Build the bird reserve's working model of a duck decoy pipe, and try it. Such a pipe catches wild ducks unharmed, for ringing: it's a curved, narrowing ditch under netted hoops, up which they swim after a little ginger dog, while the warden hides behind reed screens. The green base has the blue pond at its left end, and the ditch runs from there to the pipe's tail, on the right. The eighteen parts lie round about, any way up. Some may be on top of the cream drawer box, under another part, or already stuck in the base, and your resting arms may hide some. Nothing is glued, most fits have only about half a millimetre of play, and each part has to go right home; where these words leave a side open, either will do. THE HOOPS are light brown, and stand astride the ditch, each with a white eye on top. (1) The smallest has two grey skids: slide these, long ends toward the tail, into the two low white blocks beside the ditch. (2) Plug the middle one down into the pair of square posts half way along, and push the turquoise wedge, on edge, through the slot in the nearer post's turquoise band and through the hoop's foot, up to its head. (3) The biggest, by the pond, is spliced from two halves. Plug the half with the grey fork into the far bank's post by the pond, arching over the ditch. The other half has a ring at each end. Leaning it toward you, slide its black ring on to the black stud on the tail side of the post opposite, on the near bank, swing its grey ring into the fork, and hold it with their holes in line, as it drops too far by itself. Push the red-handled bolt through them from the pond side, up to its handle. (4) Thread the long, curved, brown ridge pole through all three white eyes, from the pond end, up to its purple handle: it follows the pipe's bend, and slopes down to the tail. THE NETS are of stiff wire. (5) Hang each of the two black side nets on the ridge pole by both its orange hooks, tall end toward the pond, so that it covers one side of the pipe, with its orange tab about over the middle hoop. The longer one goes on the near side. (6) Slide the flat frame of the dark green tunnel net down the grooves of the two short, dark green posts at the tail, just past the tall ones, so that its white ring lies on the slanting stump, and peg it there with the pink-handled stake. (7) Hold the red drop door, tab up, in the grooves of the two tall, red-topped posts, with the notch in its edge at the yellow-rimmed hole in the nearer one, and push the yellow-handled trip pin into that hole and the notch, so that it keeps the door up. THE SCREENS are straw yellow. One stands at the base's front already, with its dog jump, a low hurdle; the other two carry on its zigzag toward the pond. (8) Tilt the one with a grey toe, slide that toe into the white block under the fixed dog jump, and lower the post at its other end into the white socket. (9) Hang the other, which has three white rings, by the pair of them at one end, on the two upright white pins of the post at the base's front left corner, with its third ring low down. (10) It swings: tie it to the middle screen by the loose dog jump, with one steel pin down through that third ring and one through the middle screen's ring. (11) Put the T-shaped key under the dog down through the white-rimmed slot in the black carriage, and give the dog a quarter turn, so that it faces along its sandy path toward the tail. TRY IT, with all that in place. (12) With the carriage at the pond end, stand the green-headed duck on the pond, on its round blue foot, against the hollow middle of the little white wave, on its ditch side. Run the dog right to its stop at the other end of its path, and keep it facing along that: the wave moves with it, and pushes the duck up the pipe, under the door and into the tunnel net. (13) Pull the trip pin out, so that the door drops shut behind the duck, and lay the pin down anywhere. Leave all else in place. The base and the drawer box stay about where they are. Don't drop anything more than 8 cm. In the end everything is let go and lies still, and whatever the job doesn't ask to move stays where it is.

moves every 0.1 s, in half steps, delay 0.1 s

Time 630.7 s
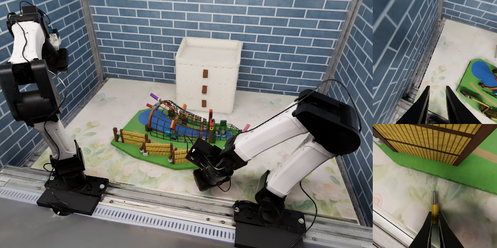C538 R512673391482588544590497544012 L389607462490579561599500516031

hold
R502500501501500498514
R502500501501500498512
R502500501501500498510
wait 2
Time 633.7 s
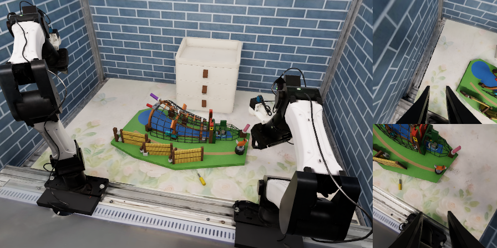C538 R554632395487590542591495540045 L389607462490579561599500516031

R486478503509492508500
R486482503508494508500
R491490500504496506500
R493494501
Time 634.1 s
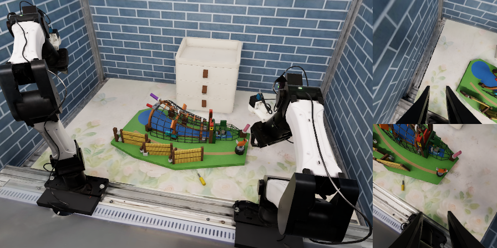C538 R553630395483588544590496543045 L389607462490579561599500516031

R497498501
hold
hold
hold
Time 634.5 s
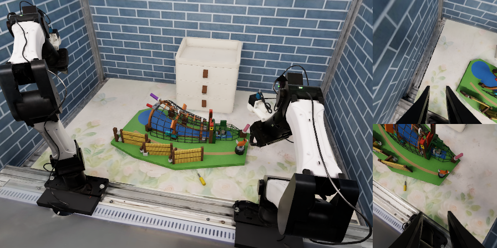C538 R552629395481588545590497544045 L389607462490579561599500516031

hold
L515506505500502500469
L531512509501504498469
L553526508499508497488
L568536503497510497500
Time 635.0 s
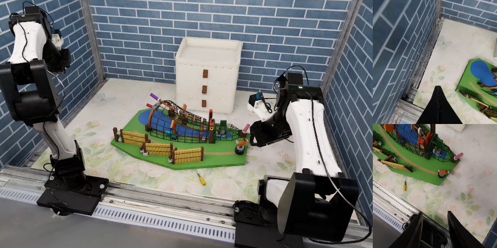C538 R552630395481588544590497544045 L393609463493579560599499513000

L566532498499508497500
L566528494501508498500
L565528491500508500500
L570532489500510500500
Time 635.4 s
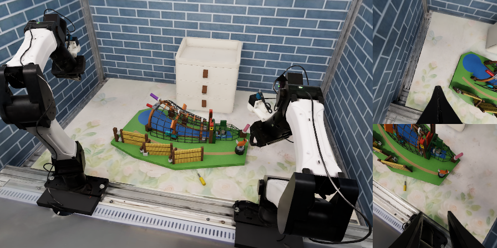C538 R552630395481588544590497544045 L406615462500581558600498503000

L549524493
L547524488500504500500
L550526485500506500500
L564534478500510500500
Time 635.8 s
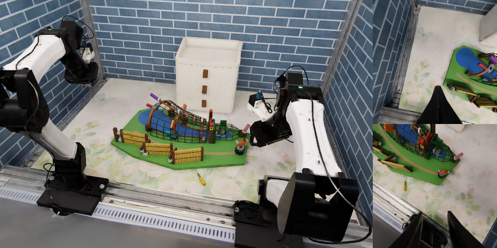C538 R552630395481588544590497544045 L417620460504583556600498496000

L549528482500506500500
L544528480500506500500
L545530476502506501500
L556538467500510500500
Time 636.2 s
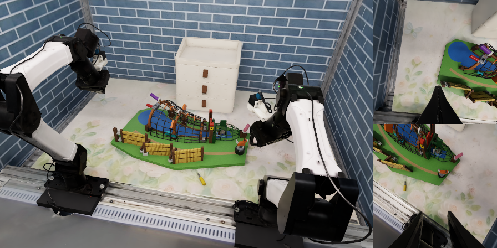C538 R552630395481588544590497544045 L427626455510584554599497487000

L544530473500508500500
L537528475503506499500
L540532469504506502500
L547540457502510501500
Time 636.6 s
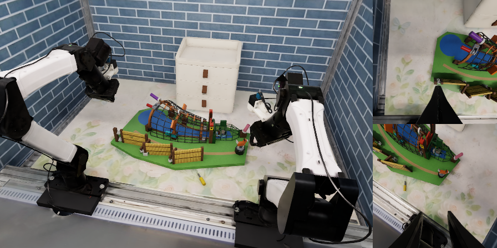C538 R552630395481588544590497544045 L435631450514585551598496479000

L536530468502508501500
L529532469502504501500
L531536463504506502500
L539544449504512502500
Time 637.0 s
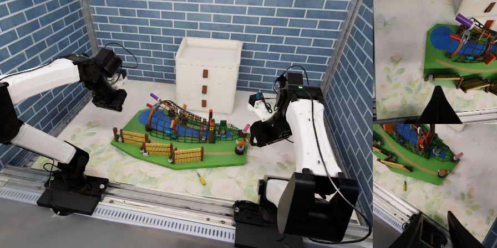C538 R552630395482588544590497544045 L442637443518585549595497470000

L527534462504508502500
L521532466504506500500
L523536462504508500500
L527546448504512500500
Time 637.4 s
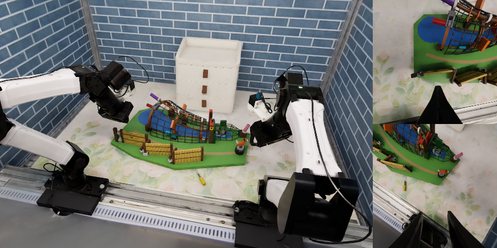C538 R552630395482588544590497544045 L449643434523586547592497461000

L519536460504508500500
L520536465507508499500
L521540466508512497500
L525548458508516497500
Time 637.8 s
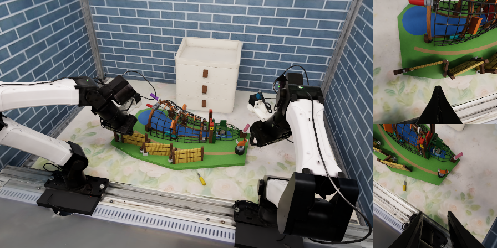C538 R552630395482588544590497544045 L454651424528585544586497450000

L519538471506512496500
L513534490505504498500
L507534503504500500500
L504538506506500502500
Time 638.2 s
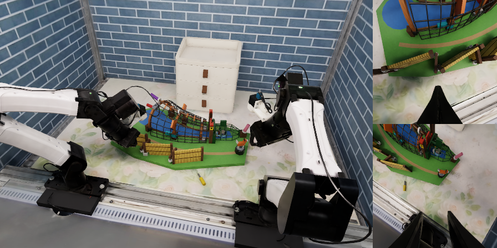C538 R552630395482588544590497544045 L457657419533585542582497443000

L499530506
L502524510
L503520512
L504518515
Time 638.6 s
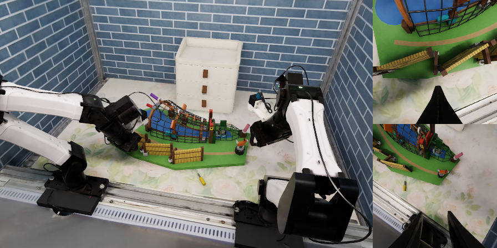C538 R552630395482588544590497544045 L457661419532585541582497443000

L499516513
L497516512
L493518510503498503500
L490522509501498507500
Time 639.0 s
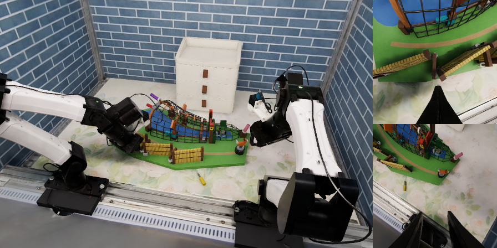C538 R552630395482588544590497544045 L458663420532585542582497442000

L488522508501498507500
L489516506
L491512507
L491508505
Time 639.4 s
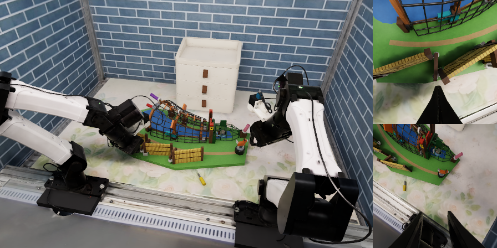C538 R552630395482588544590497544045 L458665420531586542582499443000

L491508505
L489508504
L489508504
L490506502
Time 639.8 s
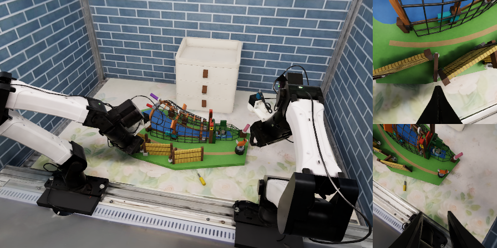C538 R552630395482588544590497544045 L458666420530586542582499443000

L495504502
L497502503
hold
hold
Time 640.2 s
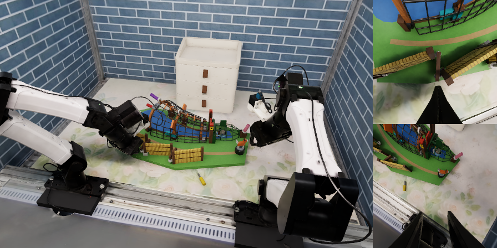C538 R552630395482588544590497544045 L457666421529586542582500443000

hold
hold
L503500503
L506500507
L509498510
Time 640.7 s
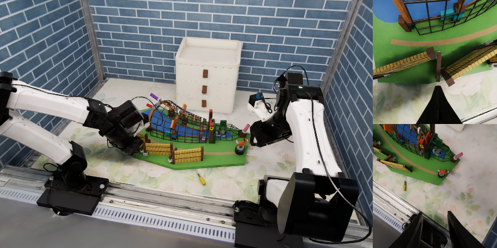C538 R552630395482588544590497544045 L457667421529586543582501443000

L510496511
L513490510
L517486507
L517484505
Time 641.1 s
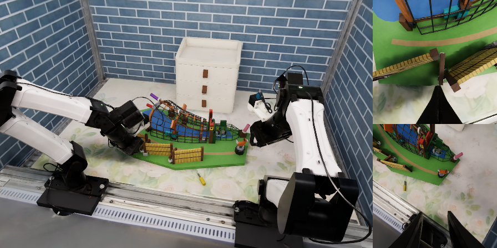C538 R552630395482588544590497544045 L456668422527586543583502444000

L517484505
L517482505499502493500
L517482505499502493500
L518482503499502493500
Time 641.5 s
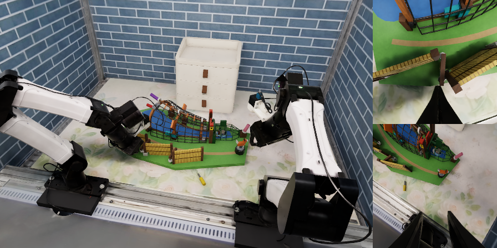C538 R552630395482588544590497544045 L456668423527586543583502444000

L515486500
L508494497
L502500494
L502500496
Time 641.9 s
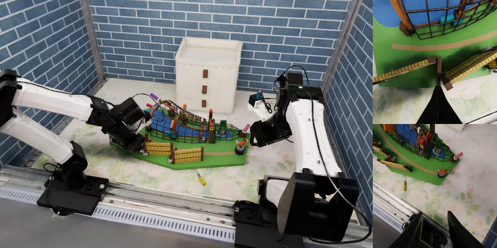C538 R552630395482588544590497544045 L458666423529586542582500443000

hold
hold
R507498505492518503485 L486500487498498504500
R512498512486534507485 L474498475497498507500
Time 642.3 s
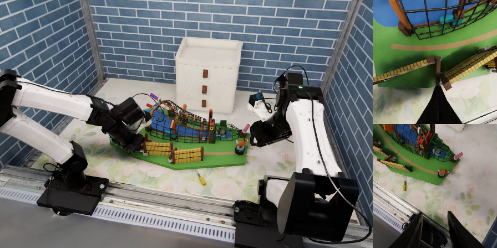C538 R552630395482588544590497543042 L458666423530586542582500443000

R519490528476558511491 L462484468496498509500
R524480541470574513500 L456470466497498512500
R524476554468588512500 L463444469494522519537
R527480559467598510500 L471424472491546526537
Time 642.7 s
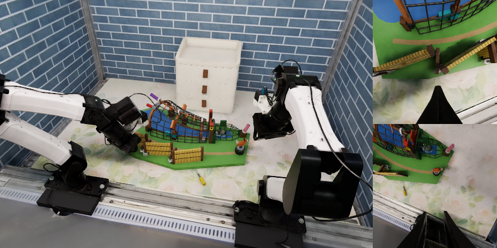C538 R554629401487593535598506519031 L456662419529587540581500441006

R522486564469602506500 L481414489485562529524
R523490567471606501500 L483418504480572531500
R520496570476608494500 L483428514477578527500
R517502571478610490500 L487434514475584522500
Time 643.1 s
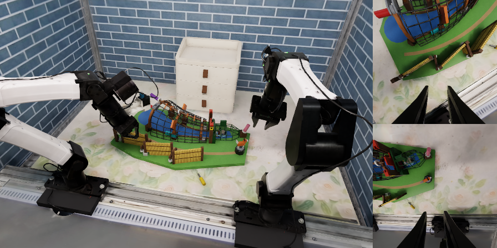C538 R556628416499598519594508467031 L456643422530591529562504422036

R511512575485610485500 L487430516477586508500
R510518576489612480500 L490420518481588494500
R506528577494610473500 L488416523486586483500
R505532579499612471500 L490416524489586476500
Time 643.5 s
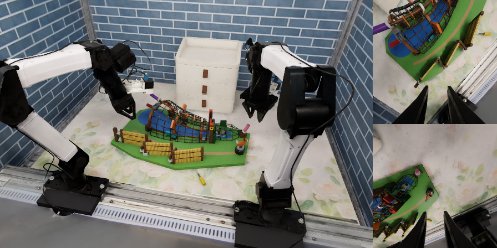C538 R555632433512599508567498425031 L454629432536593512533500406036

R498542580506610466500 L489422535497576471500
R494550578512608462500 L492426544506566466500
R491562572517594461500 L499462528504546471500
R490574568519580462500 L507494509500530480500
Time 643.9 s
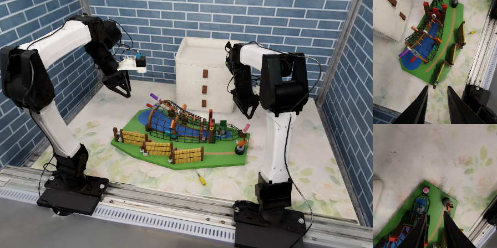C538 R552641447526597501529493404031 L451618442548588506509501400036

R505564539512556468500 L512510488495520487500
R515550520507536475500 L512510483491512492500
R522520501503520482500 L510512482490508493500
R519502495502512486500 L508512482489506495500
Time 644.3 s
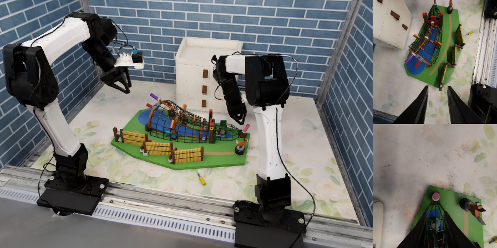C538 R551653455536593497501497400031 L451616444552585503500504400036

R517500490497506486500 L507512483489504495500
R514500487495504487500 L507512483489504495500
R514500487494502489500 L505510485489502495500
R514500487494500489500 L503508488492502499500
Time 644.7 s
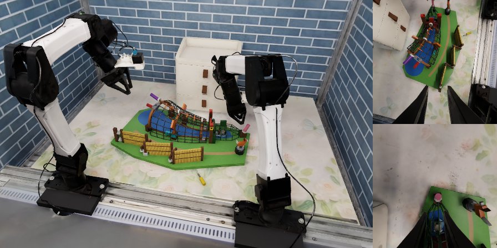C538 R551653456537593498498499400031 L452617443554584501498502400036

R513500486493500491500 L501504492
R510502487492500492500
R506504487493500495500
R504504491494500498500
